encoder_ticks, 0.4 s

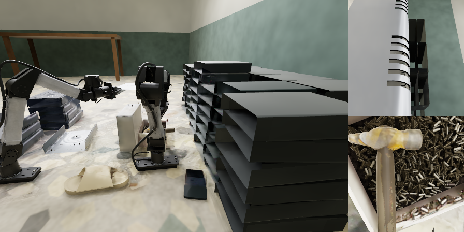R joints -14 70 60 -71 -9 -76, 219 -337 157, 20 12 -97, 88 -47 12, 37. L joints -46 110 78 30 -7 -90, 428 -100 290, 78 -62 -3, 3 -2 100, 3. Camera -682 -289 514, 92 -14 -36, -15 -99 0
1887,2843,2729,1243,1945,1187,37,1529,3300,2933,2392,1967,1019,3

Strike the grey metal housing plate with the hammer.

1886,2877,2688,1231,1923,1190,36,1529,3300,2933,2392,1967,1019,0
